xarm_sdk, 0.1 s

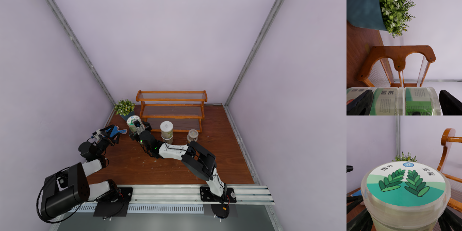R 349 192 203, 78 62 -5, 62 -78 2, 90. L 334 338 178, 93 -37 0, 0 0 100, 89. Camera -51 -62 780, 64 2 -77, 0 -100 -2
right.set_servo_cartesian([349.1, 191.6, 203.1, 154.6, -86.9, 63.8])
right.set_gripper_position(845)
left.set_servo_cartesian([334.2, 337.7, 178.2, 89.9, 0.1, 68.2])
left.set_gripper_position(839)

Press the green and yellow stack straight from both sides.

right.set_servo_cartesian([316.6, 166.7, 223.4, 106.2, -80.4, 111.9])
right.set_gripper_position(850)
left.set_servo_cartesian([328.2, 327.6, 165.3, 91.4, 1.9, 71.1])
left.set_gripper_position(850)
